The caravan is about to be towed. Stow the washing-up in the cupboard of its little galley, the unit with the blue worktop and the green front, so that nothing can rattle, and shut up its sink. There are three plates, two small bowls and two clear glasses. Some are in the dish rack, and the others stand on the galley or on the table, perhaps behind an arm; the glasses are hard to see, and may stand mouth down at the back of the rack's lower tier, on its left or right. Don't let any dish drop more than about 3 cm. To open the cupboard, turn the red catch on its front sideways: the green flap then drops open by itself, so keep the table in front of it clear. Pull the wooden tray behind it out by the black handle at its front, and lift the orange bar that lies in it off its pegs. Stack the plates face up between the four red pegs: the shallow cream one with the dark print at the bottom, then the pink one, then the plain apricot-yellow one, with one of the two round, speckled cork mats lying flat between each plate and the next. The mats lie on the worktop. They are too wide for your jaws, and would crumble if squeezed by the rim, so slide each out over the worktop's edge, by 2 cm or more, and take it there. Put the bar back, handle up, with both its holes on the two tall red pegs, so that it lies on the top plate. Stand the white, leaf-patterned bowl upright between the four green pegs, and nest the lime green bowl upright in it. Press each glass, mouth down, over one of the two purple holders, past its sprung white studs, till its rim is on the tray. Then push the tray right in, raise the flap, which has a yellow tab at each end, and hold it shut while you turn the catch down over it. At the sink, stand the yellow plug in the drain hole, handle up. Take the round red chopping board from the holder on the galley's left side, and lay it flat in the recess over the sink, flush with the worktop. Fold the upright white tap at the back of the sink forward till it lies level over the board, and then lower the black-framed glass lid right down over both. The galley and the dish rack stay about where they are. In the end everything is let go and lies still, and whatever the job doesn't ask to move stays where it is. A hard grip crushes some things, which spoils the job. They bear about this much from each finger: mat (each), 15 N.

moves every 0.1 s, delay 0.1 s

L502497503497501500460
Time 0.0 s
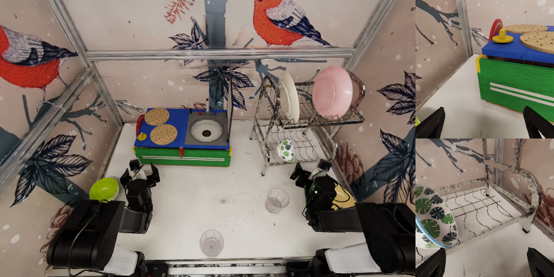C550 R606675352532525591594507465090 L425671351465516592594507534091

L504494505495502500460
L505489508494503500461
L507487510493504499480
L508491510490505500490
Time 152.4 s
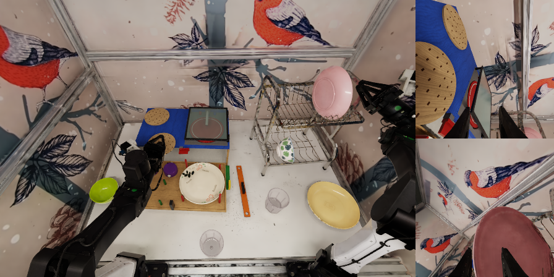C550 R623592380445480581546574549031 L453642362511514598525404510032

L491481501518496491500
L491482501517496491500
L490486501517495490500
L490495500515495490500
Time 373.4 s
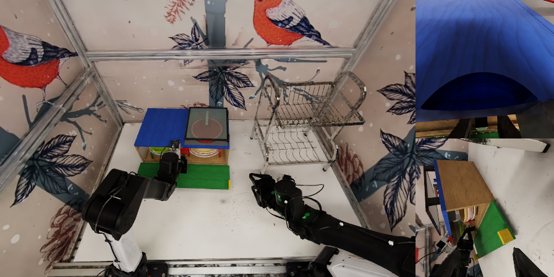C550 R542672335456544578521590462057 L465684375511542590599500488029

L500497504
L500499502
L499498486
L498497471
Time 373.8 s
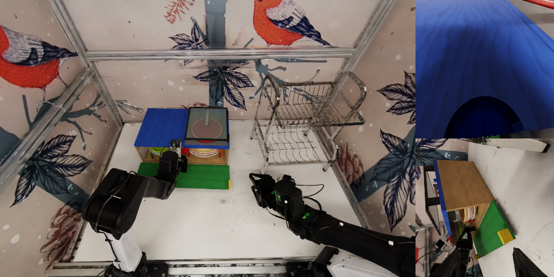C550 R542672335456544578521590462057 L465683376512542590599501486029

L497494457500498497516
L497485453502497494516
L499485466503496494509
L499485478504493488500
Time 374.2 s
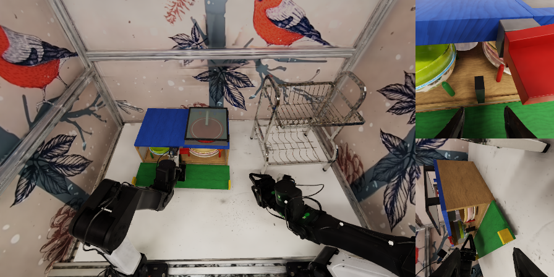C550 R542672335456544578521590462057 L465682363513543589599499485045

L498488485504490482500
L498487485504488477500
L499482486505487473500
L500477489507486471500
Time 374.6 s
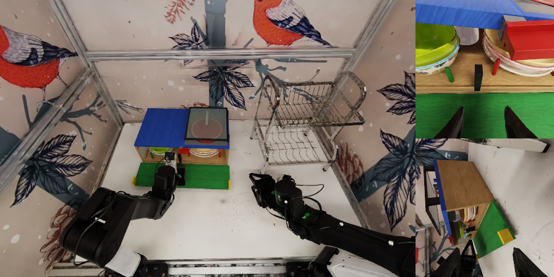C550 R542672335456544578521590462057 L465682359513542590599486492046

L499477489507486471500
L499479488507486471500
L498480487506486471500
L498480488507486470500
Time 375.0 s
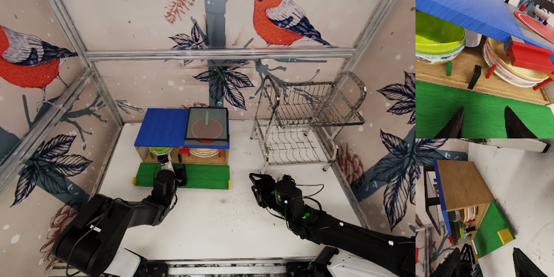C550 R542672335456544578521590462057 L466678355513536592593462501046

L498479488507486470500
L497480488507486470500
L497479488506486470500
L496480490506486470500
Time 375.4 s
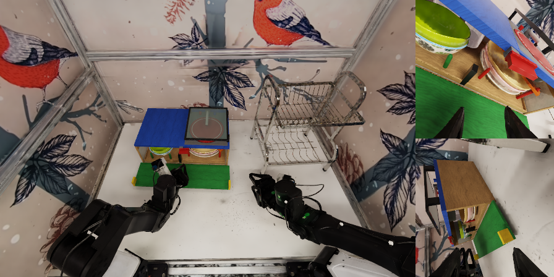C550 R542672335456544578521590462057 L467674352512529595578438510046

L496481492506487469500
L496484494506488469500
L496485495505490469500
R487506497499499500500 L496485495505491471500
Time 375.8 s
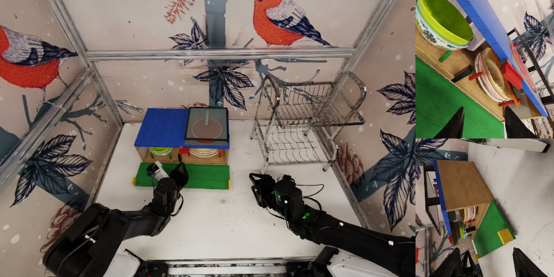C550 R542672335456544578521590462057 L468671351510524597560421513046

R474512494498499500500 L497486495505492473500
R466515493498499500500 L497488494505493476500
R463509497499501502500 L498488495505493477500
R461498503501503504500 L497489495505493477500
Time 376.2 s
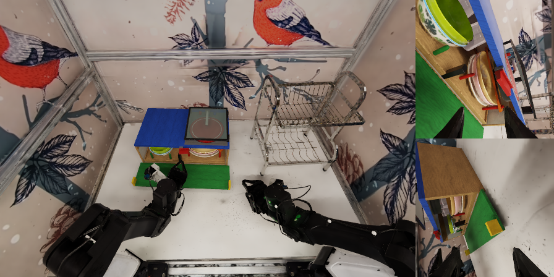C550 R535679331454550573527586458057 L469668351509519598540409514046

R462493505502504505500 L497490495504493479500
R461497508503505505500 L497492495503493479500
R464503510503506504500 L497494494503493479500
R467507512503506504500 L497494495503494480500
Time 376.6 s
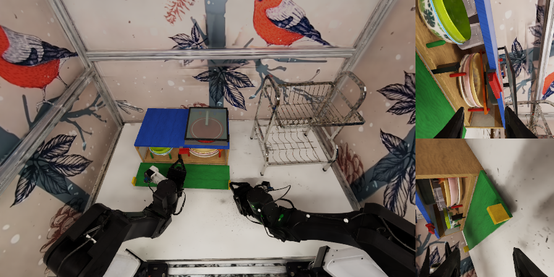C550 R522682330452551572527586457057 L469666351508514599522403512046

R477500511504505504500 L496496495502495484500
R482497512505505505500 L495497495502495486500
R483497512505505505500 L496497495502495488500
R482501511505504504500 L496497495502496488500
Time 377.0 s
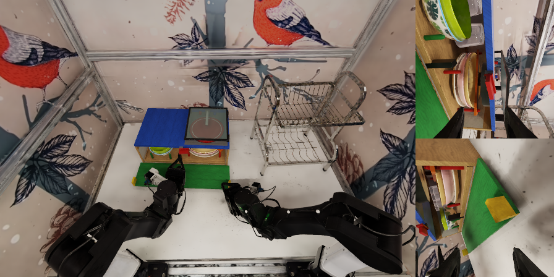C550 R515685332454549574526587458057 L469664351507512599508401511046

R483501509504504503500 L496498495502496490500
R486499509504504504500 L496498495501496491500
R488497509504503504500 L496499495501497492500
R489498508504503503500 L497499495501497493500
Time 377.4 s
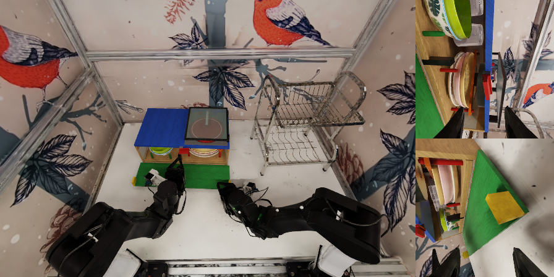C550 R510687334454547575524588459057 L470663351506511599499401511046

R490500506503503503500 L497499495501497493500
R489500506503503502500 L497498495502497493500
R490500505503503502500 L497498495502497494500
R493498505502502502500 L496499495501497495500
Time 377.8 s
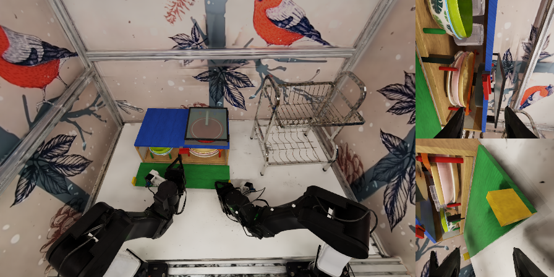C550 R508688335454546576523589460057 L470663351505510599496401510046

R495497504502502502500 L496500495501498496500
R497497503502502502500 L496500495501498497500
R497497503502502502500 L497500495501498497500
R497498503 L497500496501498498500
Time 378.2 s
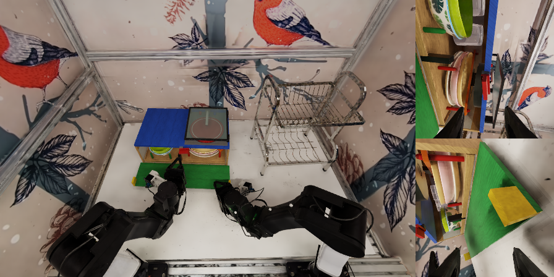C550 R508688335454545577522590461057 L469663351505510599494401510046

R498499503 L498499497
R498499502 L498499499
R498498501
R498499500
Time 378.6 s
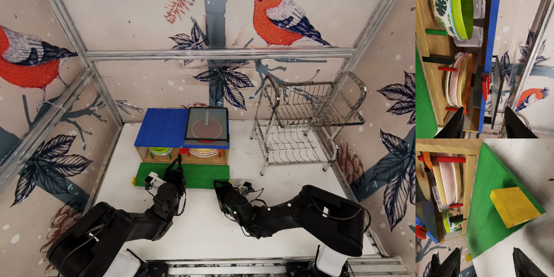C550 R507688336455543578521590462057 L469663350503509600492401509046

hold
hold
hold
hold
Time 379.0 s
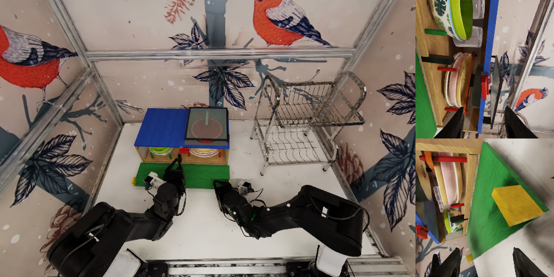C550 R507688336455543578520590462057 L469663350503508600492401509046

hold
R500509501
R500516502
R500516502
R501509507
R501501512
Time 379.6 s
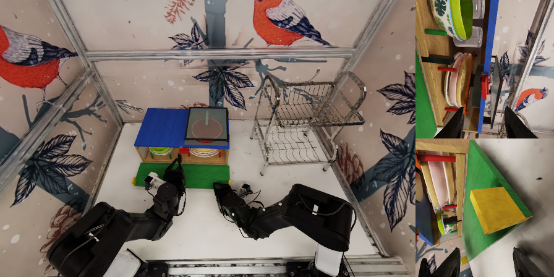C550 R507693336456544578521590461057 L469663350503508600492401509046

R500500514
R500501511
R500501509
R500501508
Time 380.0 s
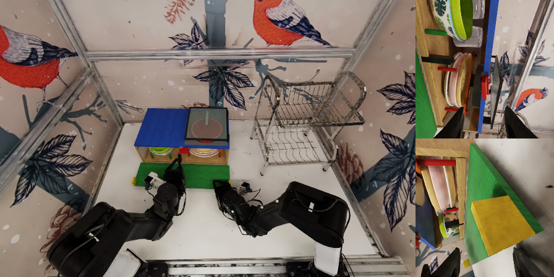C550 R506693339456543579519590462057 L469663350503508600492401509046

R501500510
R501501511500498498500
R501501509500497498500
R500502506500497498500
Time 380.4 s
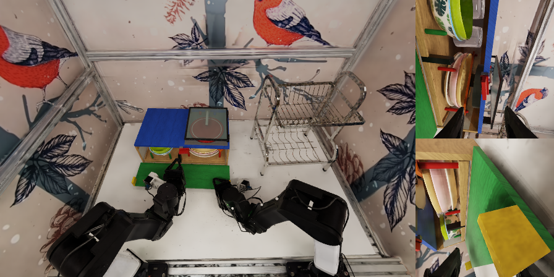C550 R506693341455542579518591462057 L469663350503508600492401509046

R501501505500498498500
R501501504
R501500504
R502500504
R502500503
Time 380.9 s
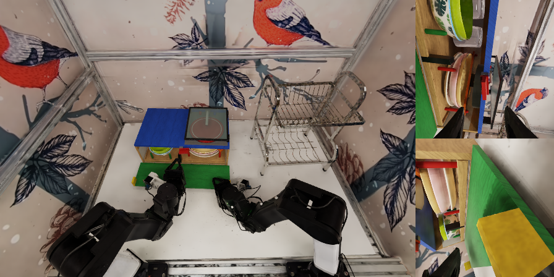C550 R506693342455543578519590461057 L469663350503508600492401509046

R502500503
R501500503
R501499502
R501499502
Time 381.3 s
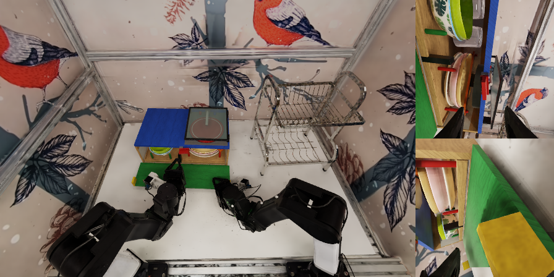C550 R506694342454544577521590462057 L469663350503508600492401509046

R501498502
R501498501
R501498501
R501498501
R501498501
R501498501
R501498501
R501486502
R501474503
R501462505
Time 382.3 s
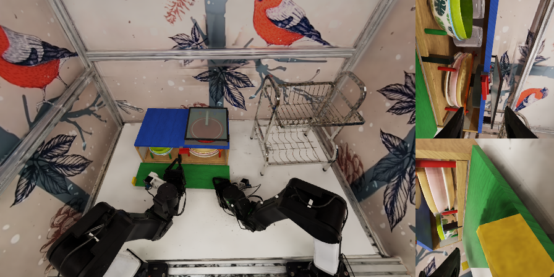C550 R507693343455545577522589461057 L469663350503508600492401509046

R500451508
R500449513
R501450517
R501453520505500504500
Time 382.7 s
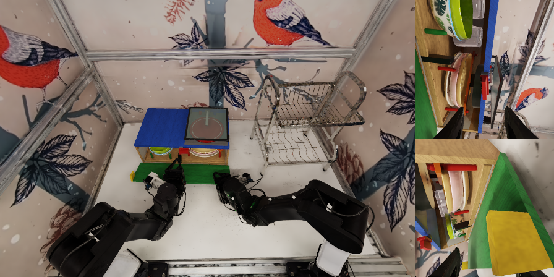C550 R507683345456545577522589460057 L469663350503508600492401509046

R501457521508499505500
R502463523512498507500
R501463526515497509500
R499463529518497511500
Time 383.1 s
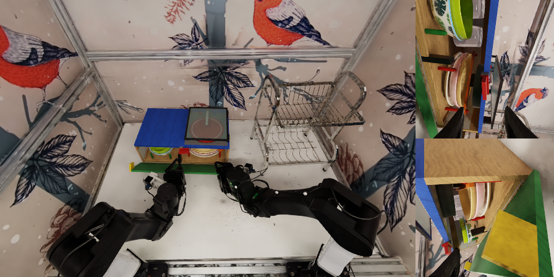C550 R509674352455540580519592465057 L469663350503508600492401509046

R498468528518498511500
R496475525517498510500
R494481515512497507500
R493484511510497506500
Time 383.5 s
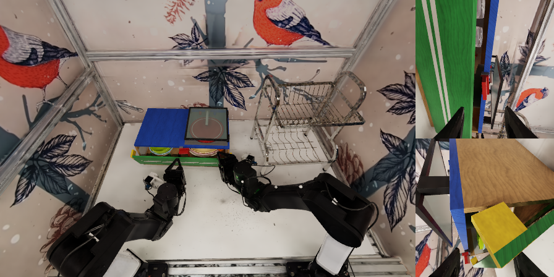C550 R510668361454525585511597478057 L469663350503509600492401509046

R492486509508496505500
R492489509507496505500
R492492507506496505500
R491493506506495505500
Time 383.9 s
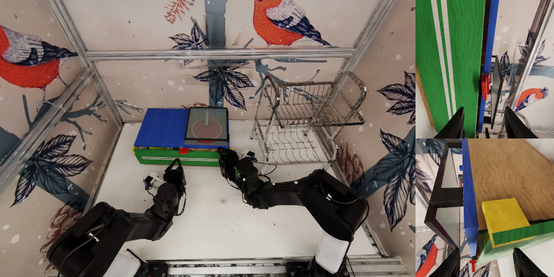C550 R511666365454517587508598485057 L469663350503509600492401509046

R491494505505495504500
R492495506505495504500
R494493506505497503500
R496493506504498503500
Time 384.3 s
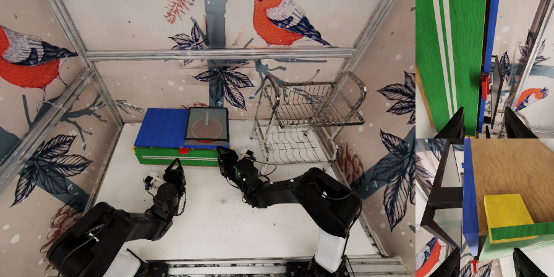C550 R509666366451514586506599487057 L469663350503509600492401509046

R498492506504499503500
R498491506504499503500
R499492506503500502500
R499491506503500502500
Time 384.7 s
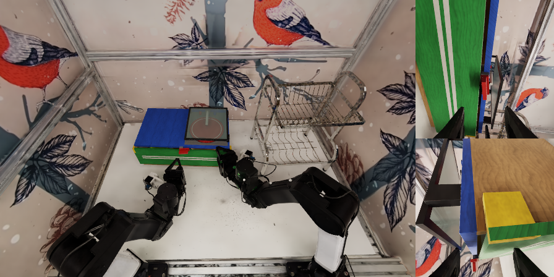C550 R509666366450514585506599488057 L469663350503509600492401509046

R499491506503500502500
R499491506503500502500
R499491506503500502500
R500491506503500502500
R500491506503500502500
R500491506503500503500
R500491506503501503500
R500492506503501502500
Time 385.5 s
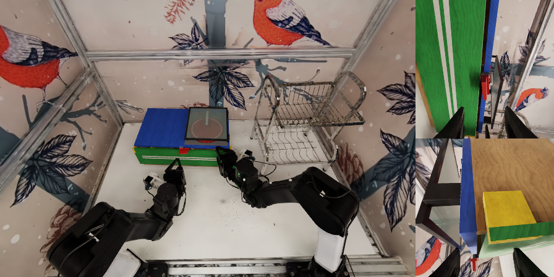C550 R509666366449514585506599488057 L469663350503509600492401509046

R500491506503501503500 L501499509
R500491506503501503500 L501499518
R500491506503501503500 L502497527
R500491506503501503500 L502492530
R500491506503501503500 L502490523
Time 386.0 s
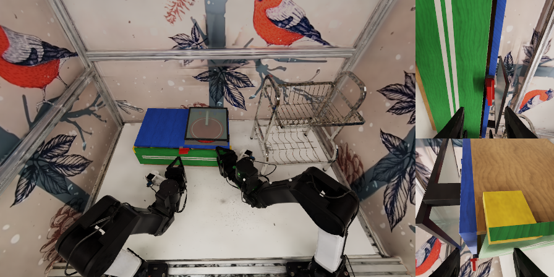C550 R509666366449514585506599488057 L469665354503511599493401511046

R500491506503501503500 L502493519
R500491506503501503500 L502495517
R500491506503501503500 L502496518
R500491506503501503500 L501494514
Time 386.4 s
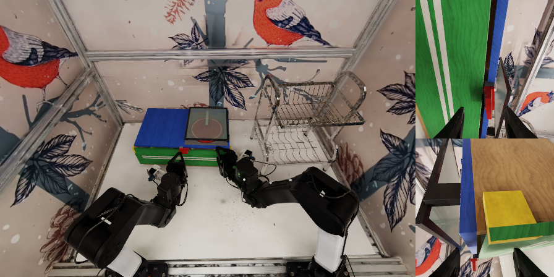C550 R509666366449514585506599488057 L470665359504511599493401511046

R500491506503501502500 L501493512
R500491506503501502500 L500492512503500498500
R500491506503501503500 L500492514503500498500
R500491506503501503500 L500492515503500498500
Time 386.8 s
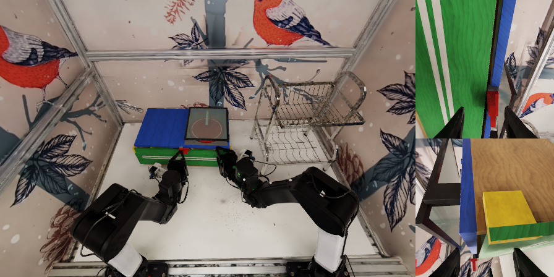C550 R509666366449514585506599488057 L470666362504512599493401512046

R500491506503501503500 L500491513503500498500
R500491506503501502500 L500491510503500498500
R500491506503501502500 L500491507503500498500
R500491506503501503500 L500491506503499499500
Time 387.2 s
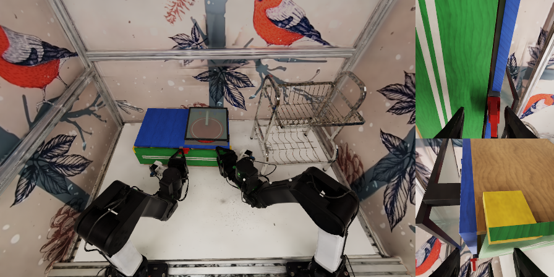C550 R509666366449514585506599488057 L470667364504512599493401512046

R500491506503501503500 L500491506503499499500
R500491506503501503500 L500490506503499498500
R500491506503501503500 L499491505503499499500
R500491506503501503500 L498495503
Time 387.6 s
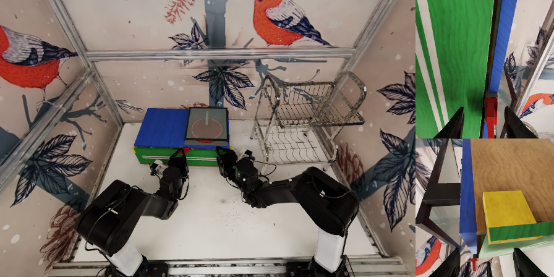C550 R509666366449514585506599488057 L471665365505511599492401511046

R500491506503501503500 L498497501
R500491506503501502500 L499497501
R500491506503501503500 L500497500
R500491506503501503500 L500497500
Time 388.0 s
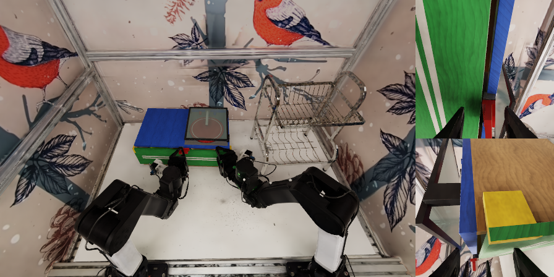C550 R509666366449514585506599488057 L470665366504510599492401510046

R500491506503501503500 L500498500
R500491506503501503500
R500492506503501503500
R500491506503501503500
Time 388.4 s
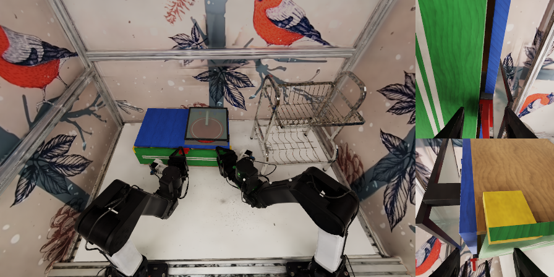C550 R509666366449514585506599488057 L470664366504509600492401509046

R500491506503501503500
R500491506503501502500 L500500500500500500495
R500491506503501502500 L500500500500500500495
R500491506503501502500 L500500500500500500492
R500491506503501502500 L500500500500500500492
R500491506503501502500 L500500500500500500492
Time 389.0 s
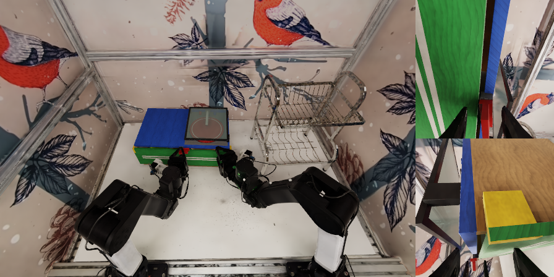C550 R509666366449513585506599488057 L470664366504509600492401509037

R500491506503501502500 L500500500500500500492
R500491506503501502500 L500500500500500500492
R500491506503501502500 L500500500500500500492
R500491506503501502500 L500500500500500500492
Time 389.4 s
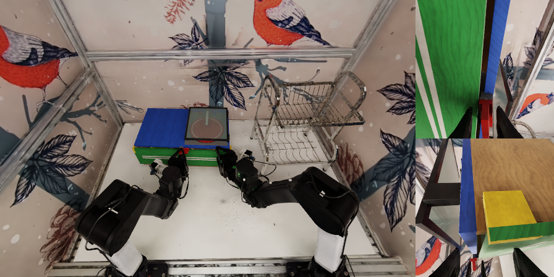C550 R509666366449513585506599488057 L470664366504509600492401509024

R500491506503501502500 L500500500500500500492
R500491506503501502500 L500500500500500500492
R500491506503501502500 L500502500499500500492
R500491506503501502500 L500503500499500500494
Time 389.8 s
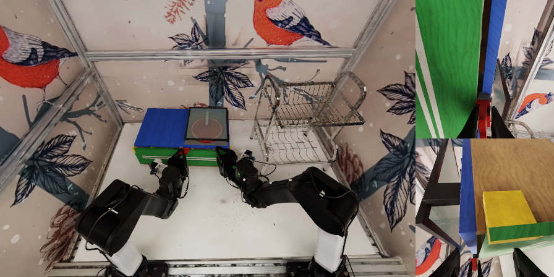C550 R509666366449513585506599488057 L470663366504508600491401508013

R500491506503501503500 L500504499498500500495
R500491506503501502500 L500504499499500500495
R500491506503501502500 L500504499499500500495
R500491506503501503500 L500504499500501519506
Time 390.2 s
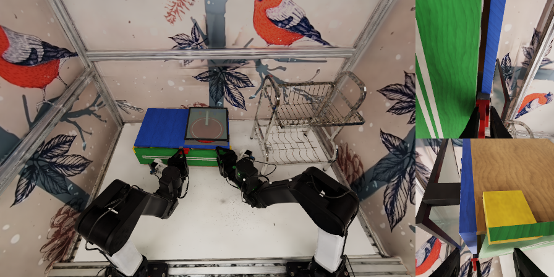C550 R509666366449513585506599488057 L470663366504508600491401508012

R500491506503501502500 L500504500500503539500
R500491506503501502500 L500503500501504555500
R500491506503501502500 L500503499502505563500
R500491506503501502500 L500503499502505567500
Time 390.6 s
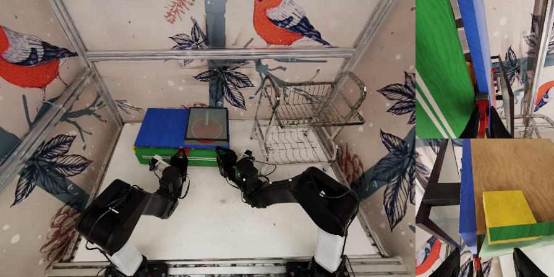C550 R509666366449513585506599488057 L470664366504507600524403506012

R500491506503501502500 L499502500502505569500
R500491506503501502500 L499501500503506570500
R500491506503501503500 L500501500503506571500
R500491506503501502500 L500500500503506571500
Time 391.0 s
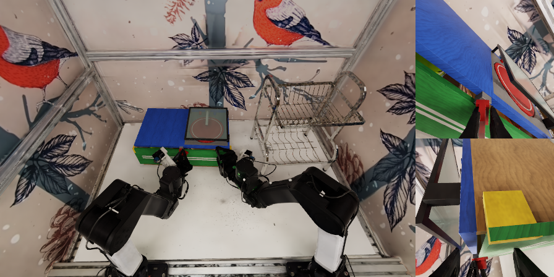C550 R509666366449513585506599488057 L470664366504508600577437502012

R500491506503501502500 L500499500503506570500
R500491506503501502500 L501499500503505551500
R500491506503501502500 L501498500502504532500
R500491506503501502500 L502498500502503516500
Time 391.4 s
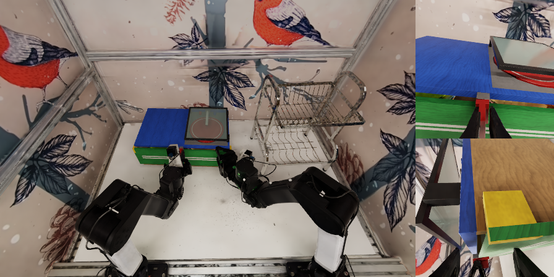C550 R509666366449513585506599488057 L469664366504509600600491497011

R500491506503501502500 L502497500501502508500
R500491506503501502500 L502497500501502504500
R500491506503501502500 L502497500
R500491506503501502500 L502497500
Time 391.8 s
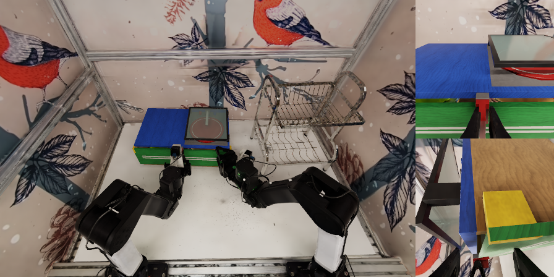C550 R509666366449513585506599488057 L469664366504509600600501496010

R500492506503501502500 L502497500
R500491506503501502500 L502497500
R500491506503501502500 L502497500
R500491506503501502500 L502497500
R500491506503501502500 L502497500
R500491506503501502500 L502497500
R504489496503501502500 L502497500
R508487485503501502500 L502497500
R511485478503501502500 L501497500501502499518
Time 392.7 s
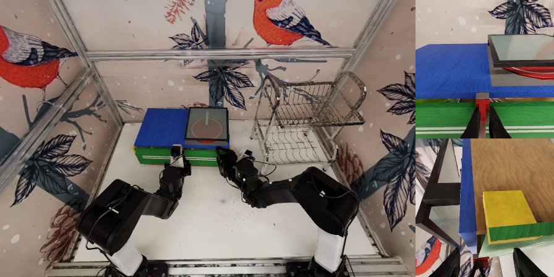C550 R509666366449513585506599488057 L469664366504509600600502496010

R512484470502501502500 L501497500501501499518
R507485469502499502500 L499496488501501499511
R504488469501498502500 L496495476
R500494471500496501500 L496493468
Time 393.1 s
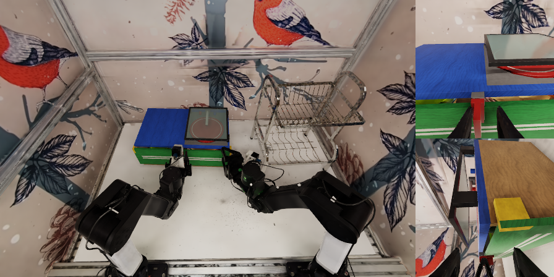C550 R515662362453510588505599491057 L470665365507509599600502493028

R498497474499496501500 L496488468
R498498478499496501500 L498488474
R496499481499496501500 L497495482
R495500482499496501500 L496499485499497500500
